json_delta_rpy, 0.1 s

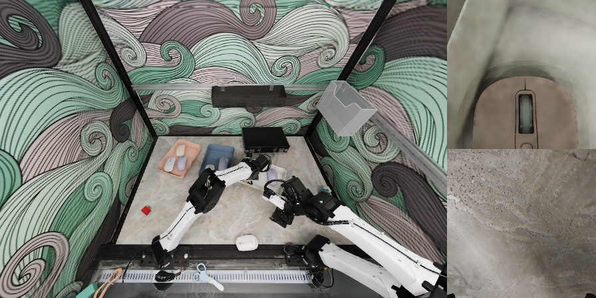R 156 -174 119, 20 30 -93, 82 -57 -1, 82. L 399 -82 25, 48 -3 -87, -6 -100 0, 67. Camera -60 56 796, 65 0 -76, 0 -100 0

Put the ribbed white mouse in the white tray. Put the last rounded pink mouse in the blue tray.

{"right": {"grip": 0.84}, "left": {"position": {"x": 0.2, "y": -0.3, "z": 2.7}}}
